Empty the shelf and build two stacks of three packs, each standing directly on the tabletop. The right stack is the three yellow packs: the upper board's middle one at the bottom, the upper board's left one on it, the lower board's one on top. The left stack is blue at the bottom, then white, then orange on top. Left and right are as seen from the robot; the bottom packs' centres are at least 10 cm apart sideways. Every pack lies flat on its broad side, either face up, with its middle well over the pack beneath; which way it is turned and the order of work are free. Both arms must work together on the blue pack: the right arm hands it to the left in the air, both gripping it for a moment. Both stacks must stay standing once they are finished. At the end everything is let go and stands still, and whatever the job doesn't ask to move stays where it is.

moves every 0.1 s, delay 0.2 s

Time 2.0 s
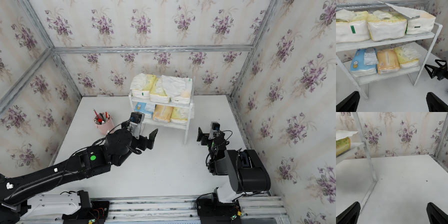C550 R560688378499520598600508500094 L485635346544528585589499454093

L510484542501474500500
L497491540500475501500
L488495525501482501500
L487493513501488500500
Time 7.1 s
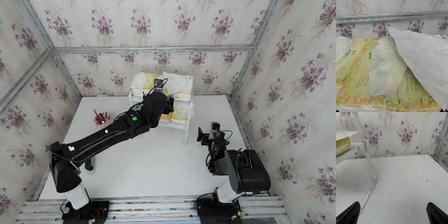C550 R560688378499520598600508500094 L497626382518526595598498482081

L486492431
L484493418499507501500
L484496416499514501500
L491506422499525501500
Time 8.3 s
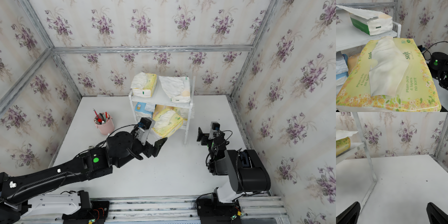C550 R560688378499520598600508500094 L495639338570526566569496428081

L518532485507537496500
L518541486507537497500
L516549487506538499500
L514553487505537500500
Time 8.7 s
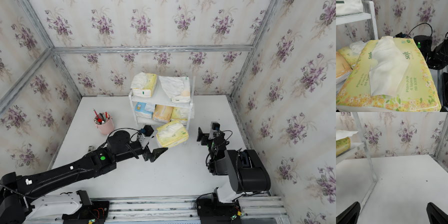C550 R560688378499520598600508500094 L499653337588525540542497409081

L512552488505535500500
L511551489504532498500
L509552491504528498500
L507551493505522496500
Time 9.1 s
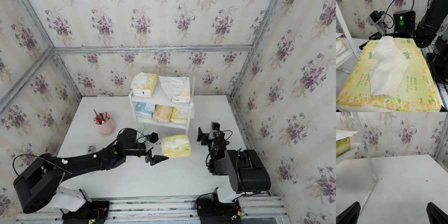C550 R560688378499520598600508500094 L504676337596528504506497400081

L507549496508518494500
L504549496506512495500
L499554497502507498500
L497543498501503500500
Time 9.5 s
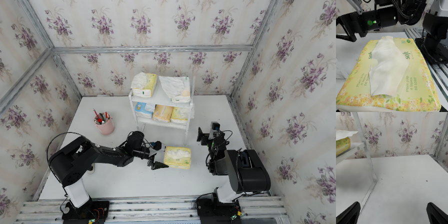C550 R560688378499520598600508500094 L506693335595527487487497401081

L496535498
L496524499
L496521500
L496516499
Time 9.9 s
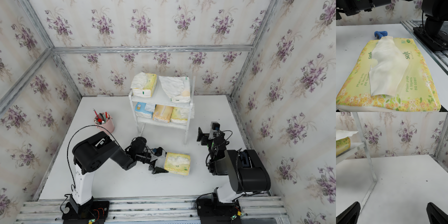C550 R560688378499520598600508500094 L506707335595526483483498402081

L496512499
L496508499
L495509499497499502500
L495510498497499503500
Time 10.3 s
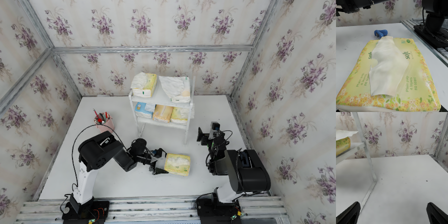C550 R560688378499520598600508500094 L507709335595525483482500402081

L495511498496499503500
L495510498496499503500
L496508499497499503500
L497505500498499502500
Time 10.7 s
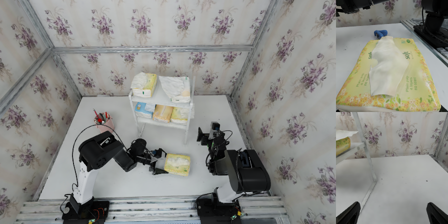C550 R560688378499520598600508500094 L506710334595526483482499402081

L499503500
L499502500
L499502500
hold
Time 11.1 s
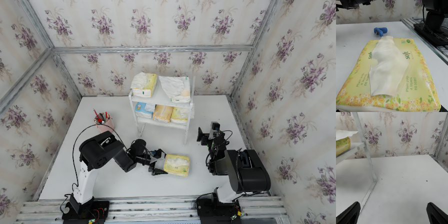C550 R560688378499520598600508500094 L506711334595526483483498401081

hold
hold
hold
hold
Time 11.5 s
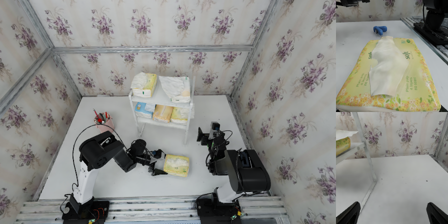C550 R560688378499520598600508500094 L505712334595527483483497402081

L500499501500500500514
L500499501500500500513
L500499500500500500509
hold
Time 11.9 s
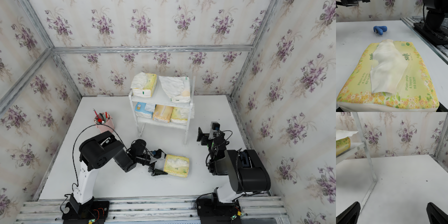C550 R560688378499520598600508500094 L505712334595527483483497401093

hold
hold
L494491499498500502500
L488483499496500503500
L483470498495500504500
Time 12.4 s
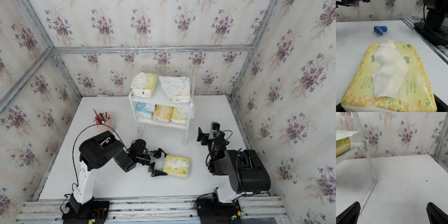C550 R560688378499520598600508500094 L505712334595527483483496401093

L482461497495501504500
L483457495496502503500
L484458494496502503500
L485457495496500503500
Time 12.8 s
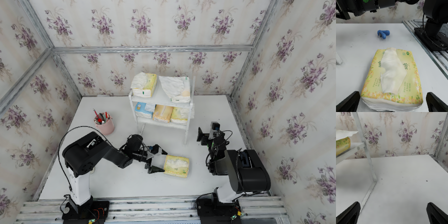C550 R560688378499520598600508500094 L500699336594529485486494401093

L486454498497498503500
L485448505499492504500
L482446510500487505500
L475448521500473509500
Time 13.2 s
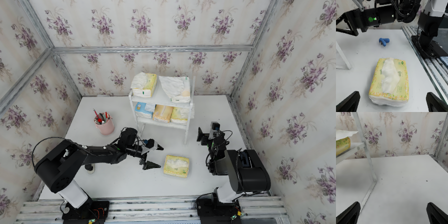C550 R560688378499520598600508500094 L496686336594530486488492401093

L469452530499462513500
L464454535498455515500
L462455539497451516500
L462454538497451514500
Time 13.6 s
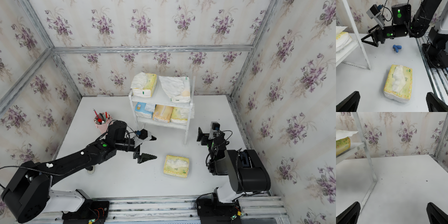C550 R560688378499520598600508500094 L488665341592536515517498401093

L461453536498452513500
L463454532498455511500
L464453531499457509500
L467459531499460507500
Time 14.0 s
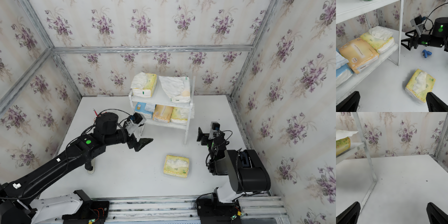C550 R560688378499520598600508500094 L480649350576544548553502415093

L471466533498461506500
L477474536497463505500
L481475537498464503500
L487477540500466502500
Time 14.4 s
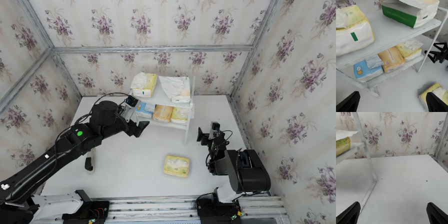C550 R560688378499520598600508500094 L474632360549548573581506442093

L491480542501468501500
L494486538501473501500
L495491533501476501500
L493494519501483501500
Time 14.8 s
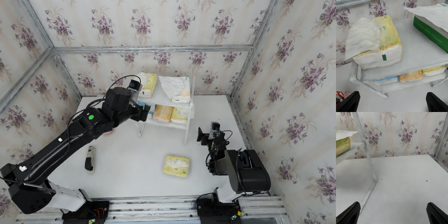C550 R560688378499520598600508500094 L474627371529549582593507464093

L493493509502489500500
L493494501502493500500
L496492500503495499500
L497492501503496499500
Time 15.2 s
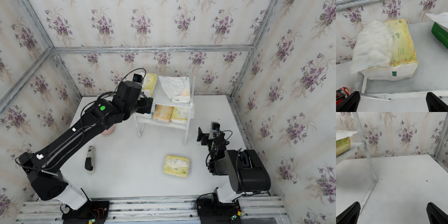C550 R560688378499520598600508500094 L473627378516550585597508477093

L498491501503497499500
L499492501502498499500
L499493500
L500497500
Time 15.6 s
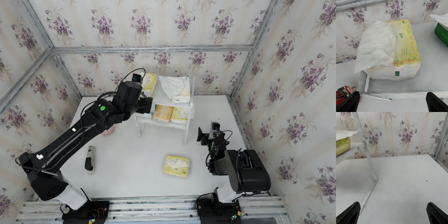C550 R560688378499520598600508500094 L473626378514549586597508479093

hold
L501502500
L501502500
L501502500
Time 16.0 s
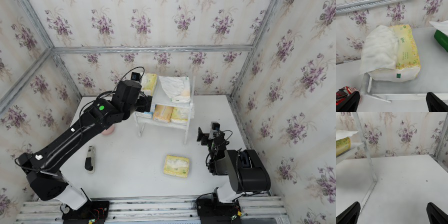C550 R560688378499520598600508500094 L472625378513548587598508481093

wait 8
L504503511500502500500
L508505522500503500500
L510503530500503500500
L509499535502503499500
L507497533
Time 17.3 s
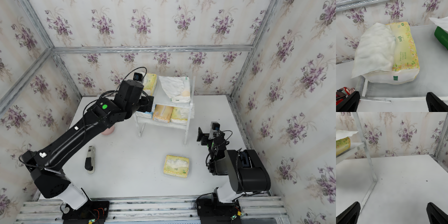C550 R560688378499520598600508500094 L474627380514550586597509479093

L506497530
L505498520
L503499512
L502498504500502500495
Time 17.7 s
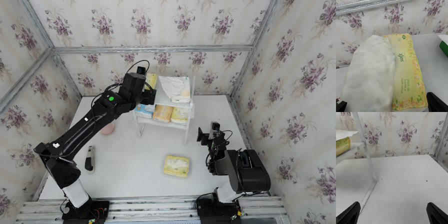C550 R560688378499520598600508500094 L476627391514549586597508479093

L501498503500502500495
L501499503500502500490
L500499502500501500490
L500499502500501500490
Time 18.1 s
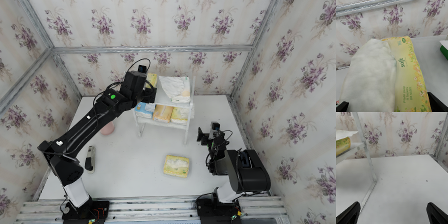C550 R560688378499520598600508500094 L477627392515548586597508478086

L500499501500501500490
L500499501500501500490
L500499500500500500495
L500500500500500500495
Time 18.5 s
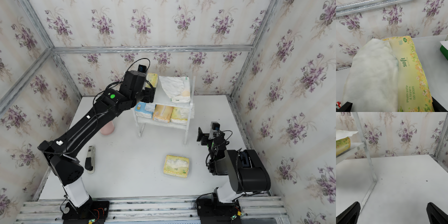C550 R560688378499520598600508500094 L477627392516549586597508477080

L500500500500500500495
L500500500500500500505
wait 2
L499493500
L499487500
L497483486
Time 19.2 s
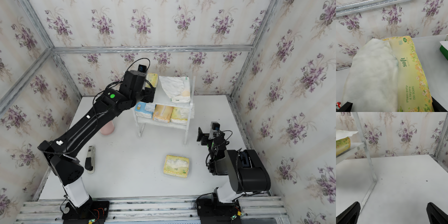C550 R560688378499520598600508500094 L477626392516549586597508477080

L493484471
L489489447
L484486428
L480481417504503498500
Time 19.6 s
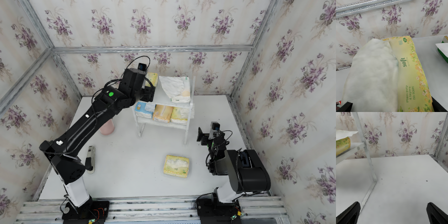C550 R560688378499520598600508500094 L477626388516552584596510475080

L476481417504507497500
L478489420503516497500
L485497421502524498500
L512508439505536496500
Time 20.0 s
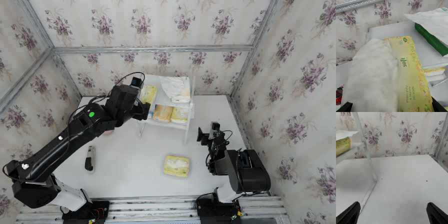C550 R560688378499520598600508500094 L473621360527550582593509464080

L538514455509546494500
L554530472508551495500
L560538479507552496500
L556541480506552496500
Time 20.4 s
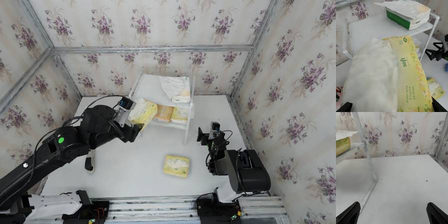C550 R560688378499520598600508500094 L473627345551549570578508438080

L555540477506552495500
L553542476506553494500
L551544475505552494500
L549545478505550493500
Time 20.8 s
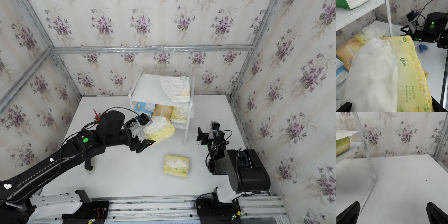C550 R560688378499520598600508500094 L487647342576553538541507409080

L547546481504547493500
L541548486507539490500
L535549490509532488500
L521545490507521488500
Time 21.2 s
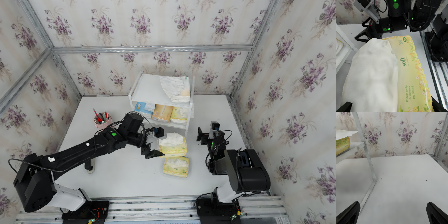C550 R560688378499520598600508500094 L502669338583555500498503400080

L510548488504514491500
L504538488502509493500
L504527490502506494500
L505514493503505494500
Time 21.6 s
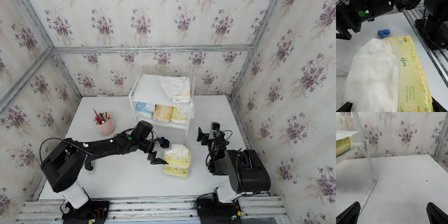C550 R560688378499520598600508500094 L507689337584553485480504402080

L504510494502504494500
L503506494501504495500
L502503492500504496500
L502499491500504496500
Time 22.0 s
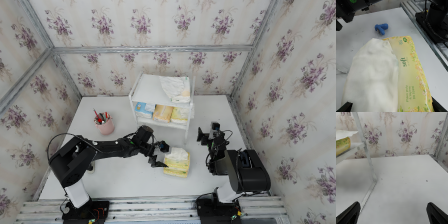C550 R560688378499520598600508500094 L507697337584551485479506402080

L501498490500504496500
L501499490499504497500
L500500490499504498500
L500499492499503498500
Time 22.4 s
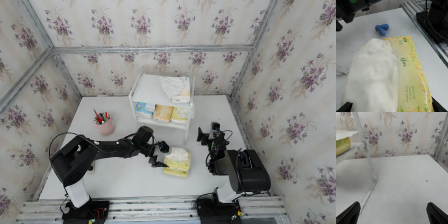C550 R560688378499520598600508500094 L508697337585550485479507403080

L500499495
L500499497
L500498499
hold
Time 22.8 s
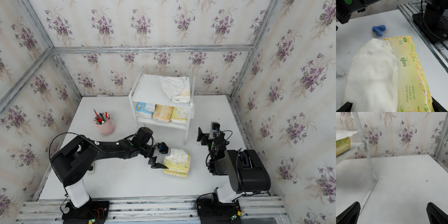C550 R560688378499520598600508500094 L507697335585549482476507403080

hold
hold
L500499500500500500514
L500499500500500500514
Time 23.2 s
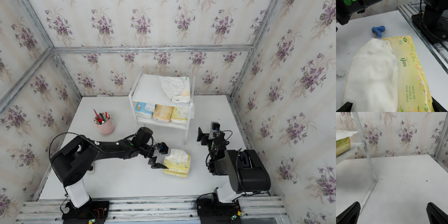C550 R560688378499520598600508500094 L507697335586548482476507403080

L500499500500500500510
hold
hold
hold
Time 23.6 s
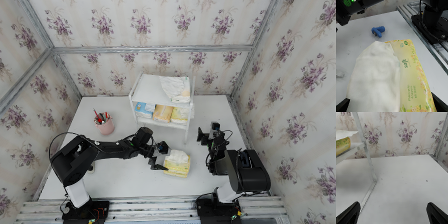C550 R560688378499520598600508500094 L507697335586548482476507403093

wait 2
L494487502
L489475503
L478462504494490500500
L469454506488481500500
R496506490494499496500 L461461507480469500500
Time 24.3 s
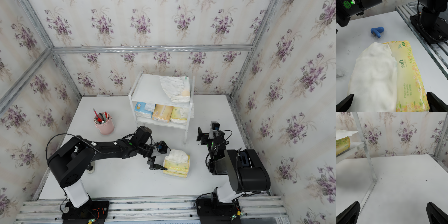C550 R560688378499520598600508500094 L506693335586548482476507403093

R491512481487499492500 L456474507474462501500
R488507474486499489500 L455484510472458500500
R488506472487499486500 L456483514474456498500
R492509472487500485500 L453481517477456496500
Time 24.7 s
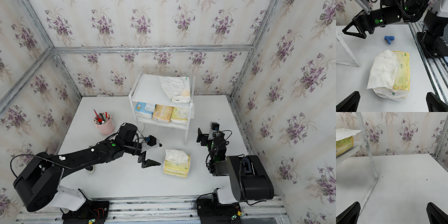C550 R558686376498523597600505501094 L494678335590543498501494400093

R494510473487500484500 L450481517478456494500
R494508473487500484500 L440487521479457494500
R494504474488500483500 L432493523479458493500
R492497475490501481500 L431498525480461493500
